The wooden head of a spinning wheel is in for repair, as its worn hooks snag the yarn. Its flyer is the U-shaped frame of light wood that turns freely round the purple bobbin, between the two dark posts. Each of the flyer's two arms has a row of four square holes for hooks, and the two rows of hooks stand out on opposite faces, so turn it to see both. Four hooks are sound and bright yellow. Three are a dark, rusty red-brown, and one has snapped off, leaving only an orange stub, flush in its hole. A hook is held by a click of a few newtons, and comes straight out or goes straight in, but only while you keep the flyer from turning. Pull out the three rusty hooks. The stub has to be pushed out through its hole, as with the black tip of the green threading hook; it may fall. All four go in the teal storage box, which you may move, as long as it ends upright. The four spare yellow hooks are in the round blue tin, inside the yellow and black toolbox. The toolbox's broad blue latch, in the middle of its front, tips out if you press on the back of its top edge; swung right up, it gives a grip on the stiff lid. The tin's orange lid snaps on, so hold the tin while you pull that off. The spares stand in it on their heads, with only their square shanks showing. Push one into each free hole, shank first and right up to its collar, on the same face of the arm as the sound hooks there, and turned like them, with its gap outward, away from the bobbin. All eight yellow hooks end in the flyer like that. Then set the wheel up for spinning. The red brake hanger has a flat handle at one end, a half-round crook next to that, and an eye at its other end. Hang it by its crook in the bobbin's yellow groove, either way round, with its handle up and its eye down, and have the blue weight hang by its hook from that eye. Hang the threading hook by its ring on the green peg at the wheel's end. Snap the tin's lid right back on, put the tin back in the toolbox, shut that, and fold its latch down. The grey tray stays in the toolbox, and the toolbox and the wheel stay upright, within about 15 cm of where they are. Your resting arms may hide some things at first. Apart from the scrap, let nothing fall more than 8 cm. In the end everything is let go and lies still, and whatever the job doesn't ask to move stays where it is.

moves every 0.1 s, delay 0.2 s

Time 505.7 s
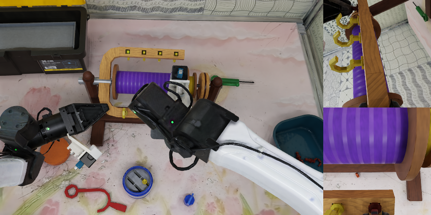C564 R515661323502583556600500496007 L476666329591497541486592536018

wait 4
R500496497
R500491495
R500484492
R500478490
R499465485
R500457480
R501466483
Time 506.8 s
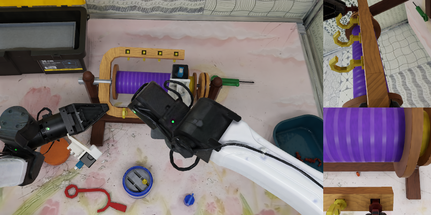C564 R515658322502583556600500497004 L476666329591497541486592536018

R503484488
R505499492497501497497
R503501495498501498497
R500499496
R499499497
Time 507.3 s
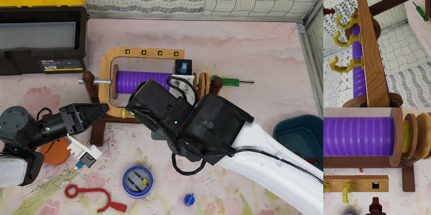C564 R516649318502582557600500497004 L476666329591497541486592536018

R498498498
R497498499
R497499500
R498501501
R499502501
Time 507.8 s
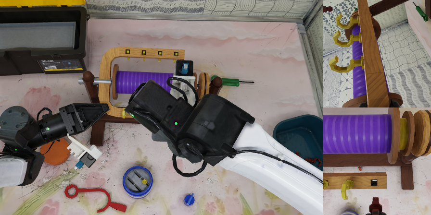C564 R516648317502583556600500496004 L476666329591497541486592536018

hold
hold
hold
R513502494499500499497 L500500500499500500539
R527504488497501498497 L500500500499500500539
R533505485497501498497 L500501500499500500530
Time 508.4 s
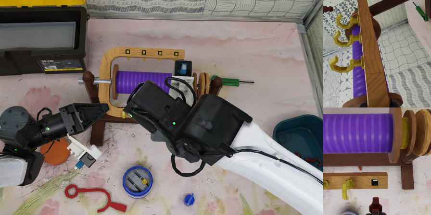C564 R516649317503583556600500496004 L476666329591497541486592537022

R540504482497500499497 L500504500
R543505482496500499497 L500505500497500501500
R546509481494500499497 L500505500497500501500
R533508485494499499497 L500505500497500501500
R533512485493499499497 L490504496497500500500
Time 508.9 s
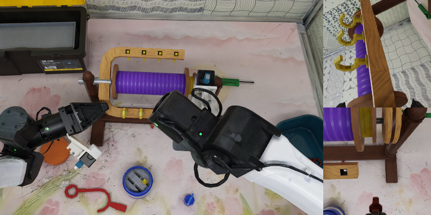C564 R528650312506584554600497493004 L476665329591496541486591539056

R534515486493498499497 L479504491
R542518484492499499497 L471502487
R531512487494498501497 L477499489
R529512489493497501497 L488492488495503500500
R531517490492496501497 L496488488490504500500
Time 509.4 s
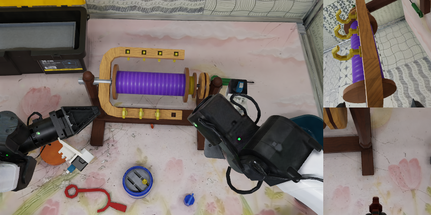C564 R544653309510586550599495490004 L470666327590498544485592536056

R538521490491497501497 L496485487485503500500
R526516491493495502497 L497493492485502501500
R522514494495494503497 L499496496482501501500
R524517496494494504497 L502496498479501501500
R532520496493495504497 L503491497479501501500
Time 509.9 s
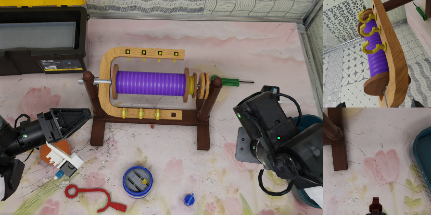C564 R559658306512590542599493486004 L467660322591500542485594531056

R522515496495494504497 L503491498482500501500
R519514497497491504497 L504495497481500502500
R521515498498491504497 L506498496479500502500
R530518498498494505497 L507495495479499503500
R520513499499492504497 L505495496483499502500
